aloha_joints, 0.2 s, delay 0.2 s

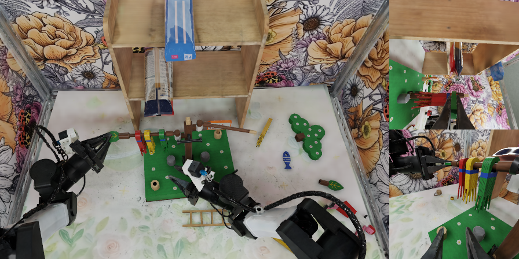R joints 42 108 41 63 -19 -1, 327 55 151, 50 86 -6, 87 -50 1, 30. L joints 10 93 34 63 50 -96, 410 244 216, 76 -64 5, -1 7 100, 6. Camera -8 14 926, 53 -2 -85, -2 -100 1
[0.177, 1.624, 0.601, 1.099, 0.872, -1.675, 0.06, 0.726, 1.879, 0.714, 1.097, -0.331, -0.015, 0.32]

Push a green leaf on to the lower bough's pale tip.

[0.175, 1.628, 0.600, 1.090, 0.878, -1.675, 0.47, 0.726, 1.879, 0.714, 1.097, -0.331, -0.015, 0.32]
